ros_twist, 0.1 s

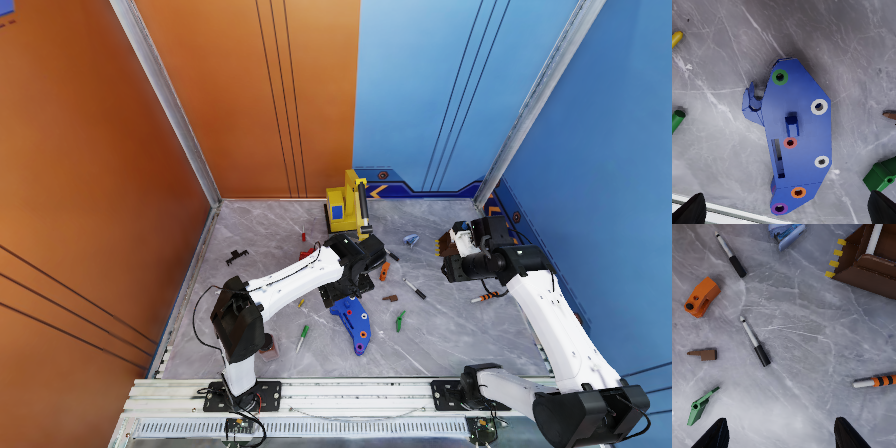R 269 -273 218, 47 7 -88, 15 -99 0, 62. L 225 29 150, 12 0 -99, 38 -92 5, 95. Camera -128 55 874, 65 0 -76, 0 -100 0

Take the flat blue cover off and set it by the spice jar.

right_twist: {linear: {x: 0.000, y: -0.004, z: 0.000}, angular: {x: -0.02, y: 0.00, z: -0.01}}
right_gripper: {position: 0.061}
left_twist: {linear: {x: -0.030, y: -0.066, z: -0.086}, angular: {x: 0.06, y: 0.10, z: 0.07}}
left_gripper: {position: 0.096}
